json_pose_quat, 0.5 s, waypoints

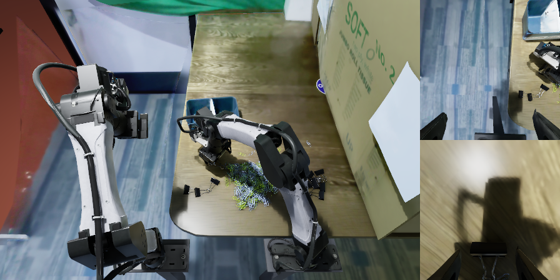R 353 51 26, 10 12 -99, 78 -62 1, 57. L 267 280 321, 48 3 -88, 3 -100 -2, 92. Camera -149 42 866, 57 2 -82, 0 -100 -2
{"right": {"position": [0.353, 0.051, 0.026], "rotation": [0.030, -0.897, -0.435, -0.072], "gripper": 0.057}, "left": {"position": [0.267, 0.280, 0.321], "rotation": [0.011, -0.969, -0.013, -0.246], "gripper": 0.092}}

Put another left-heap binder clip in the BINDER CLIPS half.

{"right": {"position": [0.353, 0.050, 0.016], "rotation": [0.028, -0.898, -0.435, -0.056], "gripper": 0.058}, "left": {"rotation": [0.011, -0.969, -0.013, -0.247]}}
